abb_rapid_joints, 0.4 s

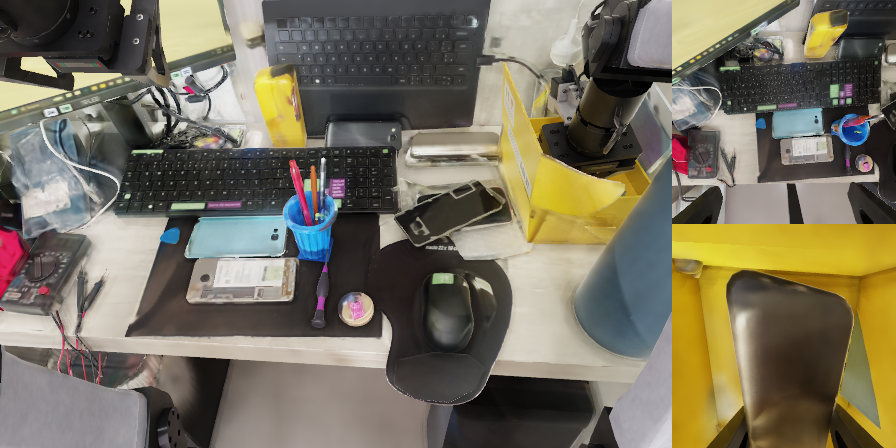R joints -6 111 83 -48 5 -14, 412 -262 56, 22 -10 -97, 12 -99 12, 54. L joints 12 77 100 -84 7 10, 278 252 303, 47 -1 -88, 0 -100 2, 92. Camera -80 1 530, 64 10 -77, 9 -99 -5
T_ROB_R: MoveAbsJ [-5.7,111.0,82.7,-47.8,5.1,-14.1], vmax, fine, tool0;
T_ROB_R: g_MoveTo 53.6;
T_ROB_L: MoveAbsJ [12.2,77.1,99.7,-84.3,7.1,10.1], vmax, fine, tool0;
T_ROB_L: g_MoveTo 91.8;

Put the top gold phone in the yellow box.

T_ROB_R: MoveAbsJ [-5.6,114.6,82.3,-47.0,5.3,-13.6], vmax, fine, tool0;
T_ROB_R: g_MoveTo 43.0;
T_ROB_L: g_MoveTo 92.0;
